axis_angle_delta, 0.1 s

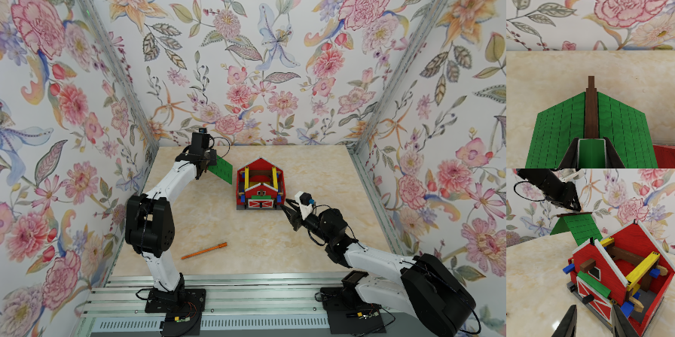R 279 -86 185, 70 71 -9, 71 -70 -3, 29. L 516 234 202, 76 4 -64, 3 -100 -3, 18. Camera -130 47 872, 65 -2 -76, -1 -100 1

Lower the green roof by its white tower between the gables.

right position: -0.6 -0.9 0.2; rotation: -0.17 -0.03 0.98 6.6; gripper: 3.0
left position: -1.9 -2.1 5.8; rotation: -0.11 -0.81 0.57 3.5; gripper: 0.0
